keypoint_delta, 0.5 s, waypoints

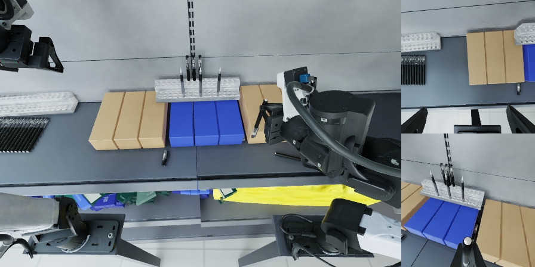R 154 338 322, -31 33 89, 94 0 33, 10. L -352 254 364, -1 89 46, 100 2 -2, 92. Camera 557, 0 80 59, 100 0 0

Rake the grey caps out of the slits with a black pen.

R501530634507460514488460507 L500500500
